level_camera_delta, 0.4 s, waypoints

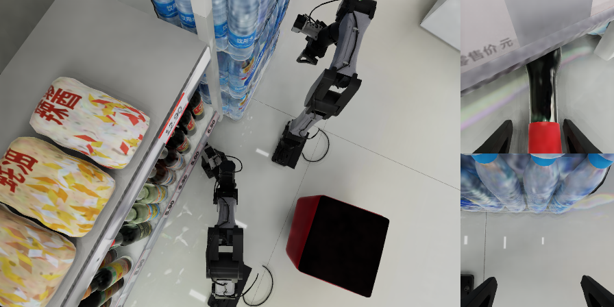R 274 736 538, -40 89 23, 41 -5 91, 92. L -89 935 175, -46 49 74, 86 3 51, 56. Camera 957, 0 98 19, 100 0 0

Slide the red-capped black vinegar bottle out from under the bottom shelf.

R500500500500500500500 L501490511505500499499
